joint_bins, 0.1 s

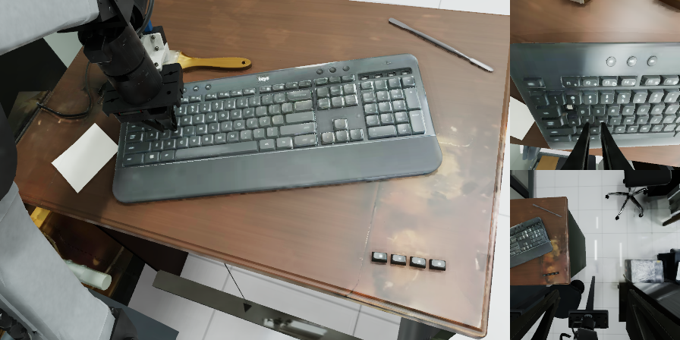R joints -12 77 97 -84 -6 -10, 275 -270 299, 46 1 -89, 0 -100 -2, 93. L joints 18 107 74 -57 1 -3, 322 333 43, 1 -1 -100, 37 -93 2, 16. Camera 57 -1 550, 39 31 -87, 35 -92 -17

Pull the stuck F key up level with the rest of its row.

128 128 128 128 128 128 255 128 128 129 127 129 128 43
